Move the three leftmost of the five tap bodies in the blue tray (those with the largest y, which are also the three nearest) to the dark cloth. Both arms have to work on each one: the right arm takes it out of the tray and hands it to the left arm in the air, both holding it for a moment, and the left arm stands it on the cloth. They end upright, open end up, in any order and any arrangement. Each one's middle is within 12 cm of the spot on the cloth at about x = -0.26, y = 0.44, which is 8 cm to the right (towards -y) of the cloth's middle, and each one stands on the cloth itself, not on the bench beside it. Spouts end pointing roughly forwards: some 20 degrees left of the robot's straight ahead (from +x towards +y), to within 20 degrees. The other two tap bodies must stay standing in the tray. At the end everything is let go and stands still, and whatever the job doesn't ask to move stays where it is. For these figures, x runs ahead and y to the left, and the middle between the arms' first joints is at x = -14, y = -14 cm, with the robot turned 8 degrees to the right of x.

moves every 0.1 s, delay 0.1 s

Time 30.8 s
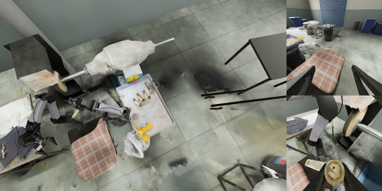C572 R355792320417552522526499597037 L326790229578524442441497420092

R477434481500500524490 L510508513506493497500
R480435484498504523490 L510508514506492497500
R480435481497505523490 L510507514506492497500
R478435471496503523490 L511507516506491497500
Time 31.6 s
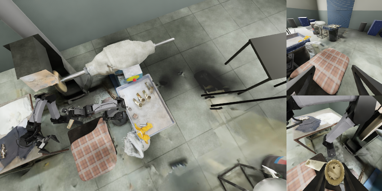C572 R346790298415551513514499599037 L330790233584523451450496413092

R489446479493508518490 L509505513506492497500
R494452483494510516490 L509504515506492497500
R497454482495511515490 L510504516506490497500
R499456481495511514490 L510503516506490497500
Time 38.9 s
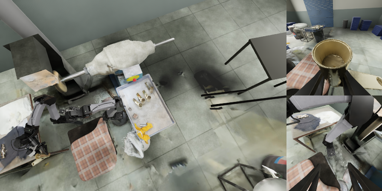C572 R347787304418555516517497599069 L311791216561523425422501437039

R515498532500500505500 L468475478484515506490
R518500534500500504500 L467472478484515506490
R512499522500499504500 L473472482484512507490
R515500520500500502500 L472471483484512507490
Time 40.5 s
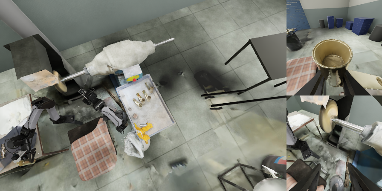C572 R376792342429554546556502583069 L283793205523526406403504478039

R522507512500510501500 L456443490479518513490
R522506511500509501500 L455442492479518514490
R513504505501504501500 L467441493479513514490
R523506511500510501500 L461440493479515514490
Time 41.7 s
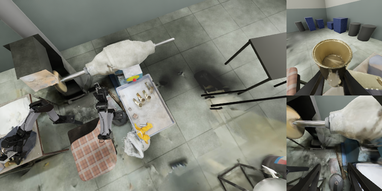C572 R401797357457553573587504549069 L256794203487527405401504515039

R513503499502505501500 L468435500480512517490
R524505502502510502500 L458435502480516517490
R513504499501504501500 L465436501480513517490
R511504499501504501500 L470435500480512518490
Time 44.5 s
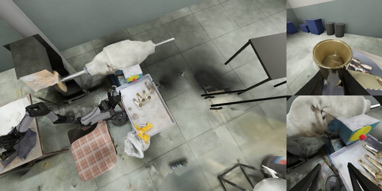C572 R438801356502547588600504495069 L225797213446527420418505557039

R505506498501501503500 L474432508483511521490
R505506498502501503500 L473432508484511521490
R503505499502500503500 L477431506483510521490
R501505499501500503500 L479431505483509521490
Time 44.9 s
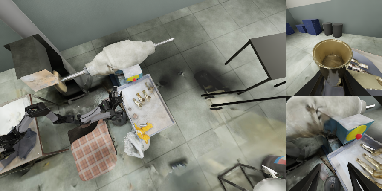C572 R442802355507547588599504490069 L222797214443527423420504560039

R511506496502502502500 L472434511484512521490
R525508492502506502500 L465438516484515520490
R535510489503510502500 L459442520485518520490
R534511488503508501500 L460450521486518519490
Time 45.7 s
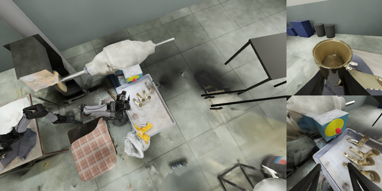C572 R463808347525548584595506468069 L211801220431526433431504573039

R537502483504505493500 L484481508489508518490
R534502483504504493500 L485479507489507518490
R531502484503504494500 L485475506488507519490
R527502484503503494500 L484471506487507520490
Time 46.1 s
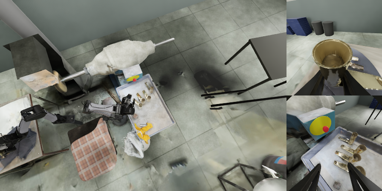C572 R475811340533547582592505460069 L211813221431530434432504573039

R525502484503503494500 L484470506487507521490
R524502483503503494500 L484470506487507521490
R523504483503503494500 L485471506487507520490
R522508484503503495500 L485471506487507520490
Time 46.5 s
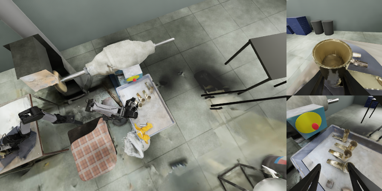C572 R482815335537548580590504456069 L211819221430529434432504574039

R521510485503503495500 L485471506487507520490
R519515488503502495500 L485470506487507520490
R516520490503502496500 L486472507488506519490
R511519495503501497500 L491482505492504514490
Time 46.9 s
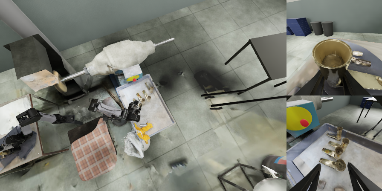C572 R490821330542548577587502451069 L210823220429524434433504574039

R508515499503501497500 L495490504496502510490
R506510501503500497500 L498496503499501506490
R503506501503500498500 L498496504499502506490
R501503500503500499500 L500500503500501504490
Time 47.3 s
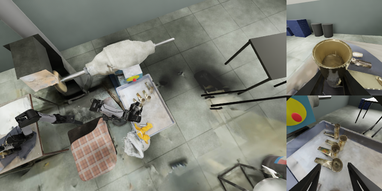C572 R493826329544547577587498451069 L209824220428522434433502574039

R498502501504500500500 L501504502500501503490
R497502502504500501500 L501506503501500502490
R496502502504500502500 L502509503502500501490
R496501502504500502500 L503511502502500500490
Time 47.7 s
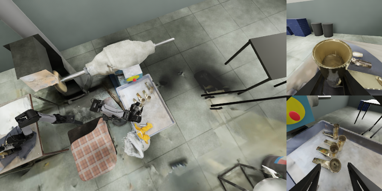C572 R493826329545546576587496451069 L210824220428523434432501574039

R496501502504500503500 L504513502502499499490
R496501502504500503500 L505515502502499498490
R496501502504500503500 L506516501503499497490
R496501502504500503500 L506515501502499497490
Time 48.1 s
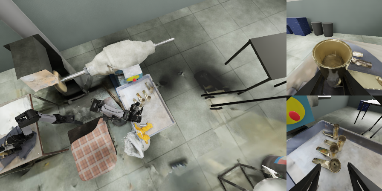C572 R493826329545546576587496451069 L210825220429523434432499573039

R496501502504500503500 L505515501502499497490
R496501502504500503500 L505515502502499497490
R496501502504500502500 L505515501502499497490
R496500502503500502500 L505515501502499497490
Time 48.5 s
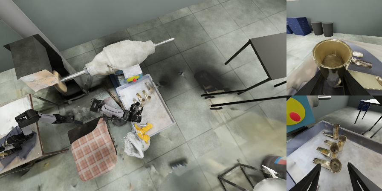C572 R493826329545545577587498450069 L210825220429524434432499573039

R497500501 L505515501502499497490
R498499501 L505515501502499497490
R498499501 L505515502502499497490
R498499501 L505514501502499497490
R498499501 L505514502502499497490
R498499501 L505514502502499497490
R498499501 L505514501502499497490
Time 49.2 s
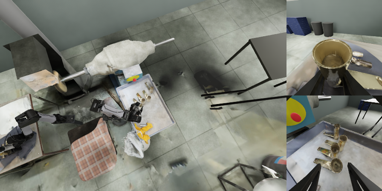C572 R493826329544545578587500451069 L210825220429524434432499573039

L505514501502499497490
L505514502502499497490
L505514502502499497490
R500504500 L503507501501500499490
R502507500499502500500 L501500500500500500490
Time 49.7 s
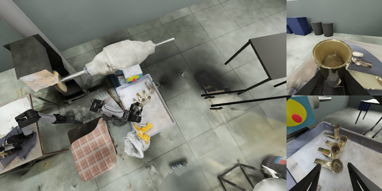C572 R492826329544544578587500451069 L210825220429524434432499573039

R504513499498503500500
R508516498496504499500
R513519496495506498500 L501501500500500500540
R515522496494507498500 L501501500500500500540
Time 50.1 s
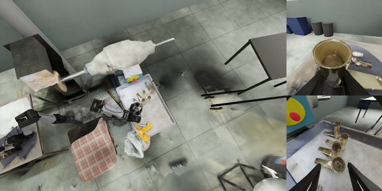C572 R492830329545545577585503448069 L210825220429524434432499573044

R514518497494506498500 L500501500500500500540
R515514498495505497500 L499500501501501501517
R516511499495505496500 L499500502501501501512
R513509499496504496500 L498500503501502501505
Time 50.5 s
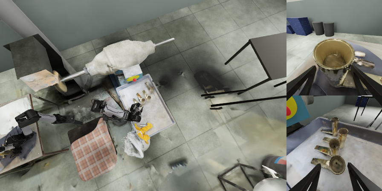C572 R494836330548546575583503445069 L210825219430524432430501572092

R512509499496504496500 L498499502
R512507498496503496500 L498499503
R511506498496503496500 L497498503501502502500
R510505498496503497500 L497498503501502502500
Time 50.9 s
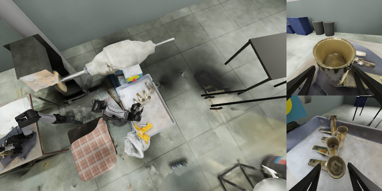C572 R494838330549546574582503443069 L211826219431525432430501572092

R509506499496502496500 L497498503501502502500
R509506499497502497500 L497498503501502502500
R509507499497502497500 L497498503501502502500
R509504499496502497460 L497498503501502502500
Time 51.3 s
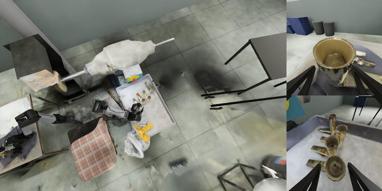C572 R495840331550545574582504442069 L211826219431525432430501572092

R508501499496502496460 L498498502
R508500498496502497460 L498498502
R506501499496501497463 L498498502
R506501499496501497463 L498498502
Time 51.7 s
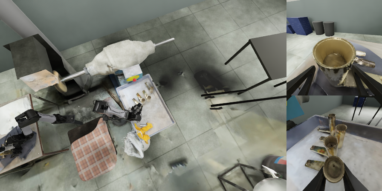C572 R496840331551545573581504442038 L211826219431525432430501572092

R506501499496501497463 L498498502
R505499501498500496490 L498498502
R504497503499499496490 L498498502
R504497502499499496490 L498498502
R504497502499499496490 L498498502
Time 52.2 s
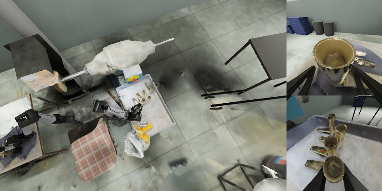C572 R496840331551545573581504442038 L211826219431525432430501572092

R504497503499499496490 L499498501
R504497503499499496490 L499498501
R504497502499499496490
R504497502498498496490
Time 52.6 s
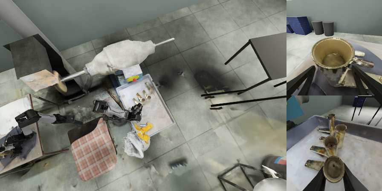C572 R496840331551545573581504442038 L210826220430525433431500572092

R504497503498498496490
R504497503498498496490
R504497503498498496490
R504497502499498496490
R504497502498498496490
R504497502499499496490
R504497502499499496490
R506491504500497494490 L503493503500500499500
R507485505501496491490 L506487506501500498500
R509479506502495489490 L507474507500500499500
R510472508503494487490 L507462507499500501500
R509462506503494487490 L507457508
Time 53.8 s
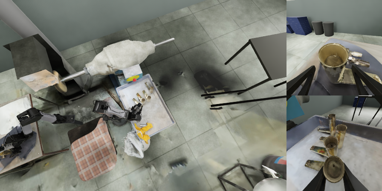C572 R496840331550545574581503442038 L212819222430524433431500572092

R508451504503495487490 L506454508
R505439503503495486490 L506452508
R505428501503495485490 L506453509
R500422504504494485490 L514461503501496498500
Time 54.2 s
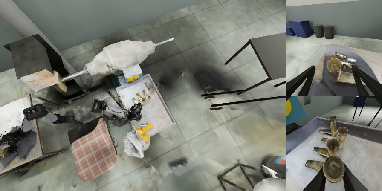C572 R495836332550545574582504443038 L214806223429521433431499572092

R495422507504493487490 L521467497502493497500
R487427512504491489490 L529478488502488497500
R482430516504490490490 L536484480502483497500
R483439516504490491490 L534490479502482498500
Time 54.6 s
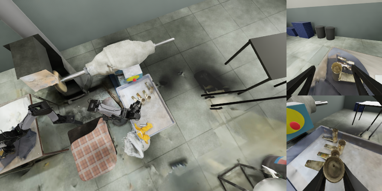C572 R493819333549542576584501445038 L221796222433522429427499568092

R479441518504489490490 L534490480501482499500
R474441521504489490490 L535487480500482500500
R472440522503489489490 L536484480499481500500
R467441524503488488490 L537483482498481501500
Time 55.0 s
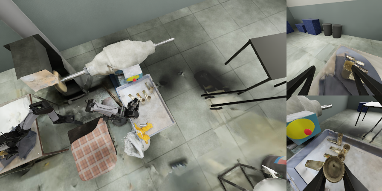C572 R486810337544542579587503451038 L230796217445525420417499556092

R464445525503487489490 L536483484498481501500
R460450525504487491490 L538483484498481501500
R469457520504490491490 L530486487498485500500
R466464518504490492490 L531487488498485500500
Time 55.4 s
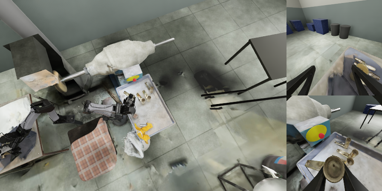C572 R477803343537542583591502458038 L238795213456525414411500545092

R463469518503490492490 L533487489498484500500
R457471520503489493490 L538486489498482501500
R467472515503492492490 L530487492498485501500
R467476512502492493490 L532488493498485500500
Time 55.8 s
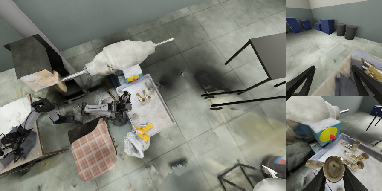C572 R466800348529541586595501468038 L246794210467525409406500534092

R467480512501491494490 L535491493499484500500
R462482514501490493490 L540491492499482499500
R457478514502488492490 L543492494499480499500
R457476513504488492490 L543493495499480499500
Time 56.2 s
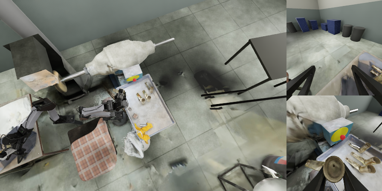C572 R452799353518543589598500480038 L255792208480524405402500521092

R460477511504488493490 L542494497500480499500
R463472511506488492490 L544495498500480499500
R465467511508487490490 L546495500500479499500
R470464511510489488490 L544495501500480499500
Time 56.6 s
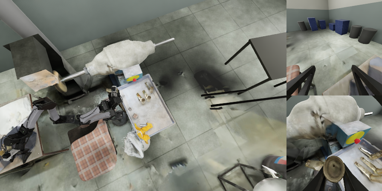C572 R437798356501543590600500498038 L266792206496524403400500505092

R471457511513489487490 L546496504500479499500
R473451512516489487490 L547497505500478499500
R482451511517493488490 L542497506500481499500
R481447510519493489490 L544498508500480498500
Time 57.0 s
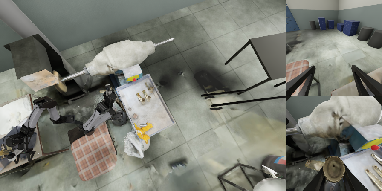C572 R425797358486543589599500516038 L276791206510523403401499490092

R478443510521492490490 L547499510501478498500
R483443509521494491490 L540501510501481498500
R480440508522493494490 L542502512502480498500
R478438509523493496490 L545502515502479498500
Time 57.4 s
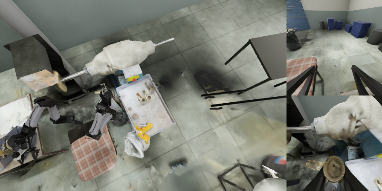C572 R414796359471544585595501531038 L287789207526522406404499473092

R481438509524494495490 L539502514502481498500
R477438509523493498490 L540501517501480498500
R477438510523494500490 L540502519502479498500
R480438511523495501490 L537502518502481498500
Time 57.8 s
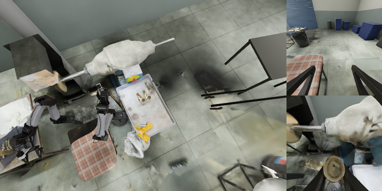C572 R405795358459544580589501545038 L296789210539522411409498460092

R477435507524493504490 L538502520502480497500
R475431504525493506490 L538501522502480497500
R482430506526496506490 L530501519502484497500
R483430506525497508490 L527501518502485498500
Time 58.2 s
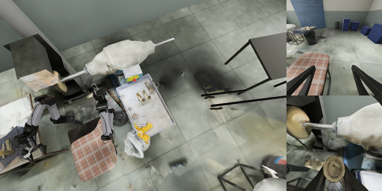C572 R392794355444546569578502562038 L307789214554522419417498444092

R483430504525497510490 L527501519502485498500
R473429498525492511490 L531501522503482498500
R478429500524494512490 L525500519502485497500
R483428503524497513490 L522499518502486497500
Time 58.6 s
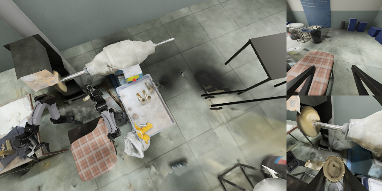C572 R384794350435546561569502572038 L313790217562523425423499436092

R494429510524503513490 L516497514501490497500
R485428503523498515490 L519497517501488498500
R488429504523499515490 L516496515501490498500
R479427497522495517490 L518497517502489497500
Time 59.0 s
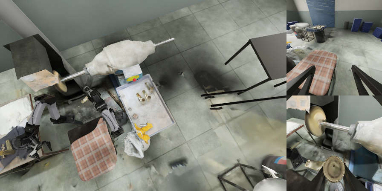C572 R381793349433546557566502575038 L315790219566523428427499432092

R486427503522499517490 L515496514502491497500
R491428507522501517490 L512496512501492497500
R499428513521506518490 L509496510501493497500
R501429515522507518490 L508496509501494497500
